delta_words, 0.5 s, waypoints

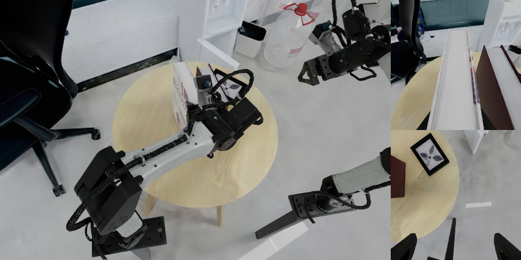R 399 594 532, -19 91 37, 91 2 42, 94. L 52 638 439, -34 44 83, 93 3 37, 40. Camera 879, 7 87 48, 100 -8 0

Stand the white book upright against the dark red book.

R right 0 L right 5 up 3 away 2 tipright 1 close 40
